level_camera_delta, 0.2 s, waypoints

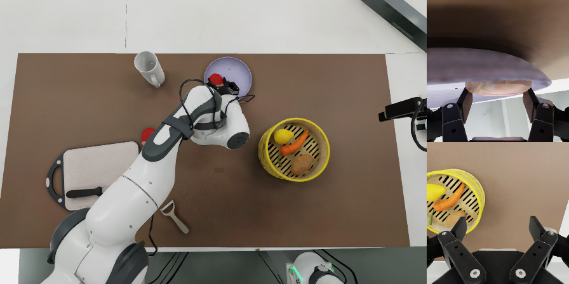R 450 439 113, 1 100 -1, 100 -1 2, 88. L 14 718 340, -17 57 80, -98 -14 -11, 61. Camera 746, 0 99 12, 100 0 0

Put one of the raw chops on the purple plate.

L507499502501502496460
